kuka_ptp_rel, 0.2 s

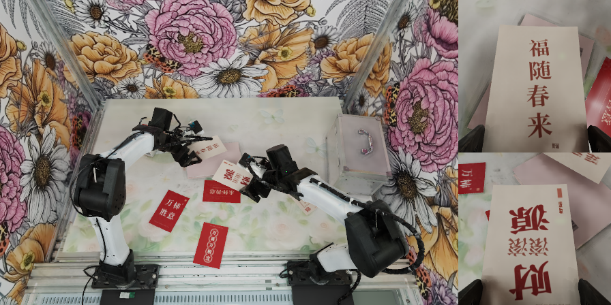R joints 27 80 44 -16 -23 -25, 282 -92 113, 33 60 -73, 87 -50 -2, 90. L joints -14 112 80 -33 31 39, 416 106 100, 22 -59 -78, -88 -46 10, 89. Camera -150 -13 966, 54 -1 -84, -2 -100 0

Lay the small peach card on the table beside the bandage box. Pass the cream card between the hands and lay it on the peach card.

R: PTP_REL {A1 -2.20, A2 5.87, A3 7.36, A4 -3.96, A5 -3.18, A6 -4.94}
R: GRIP(85.6)
L: PTP_REL {A1 2.85, A2 -0.21, A3 -0.25, A4 -0.31, A5 0.32, A6 0.27}
L: GRIP(86.3)
